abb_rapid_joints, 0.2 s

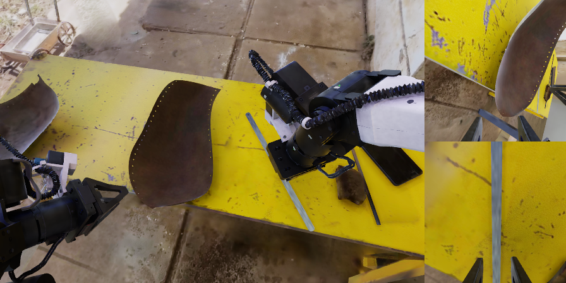R joints 42 109 75 -45 3 15, 294 -58 55, 18 9 -98, 45 -90 0, 28. L joints 18 41 12 -28 42 -29, 198 257 69, 59 -51 -63, 30 -59 75, 37. Camera 33 41 553, 52 9 -85, 10 -99 -5
T_ROB_R: MoveAbsJ [41.8,109.0,74.8,-44.8,2.8,15.2], vmax, fine, tool0;
T_ROB_R: g_MoveTo 28.2;
T_ROB_L: MoveAbsJ [18.3,41.3,12.1,-28.4,41.8,-29.2], vmax, fine, tool0;
T_ROB_L: g_MoveTo 36.6;

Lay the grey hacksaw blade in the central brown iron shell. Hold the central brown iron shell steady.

T_ROB_R: MoveAbsJ [42.1,109.6,74.7,-45.2,3.1,15.8], vmax, fine, tool0;
T_ROB_R: g_MoveTo 27.9;
T_ROB_L: MoveAbsJ [18.4,41.1,11.9,-28.4,43.1,-28.9], vmax, fine, tool0;
T_ROB_L: g_MoveTo 35.5;
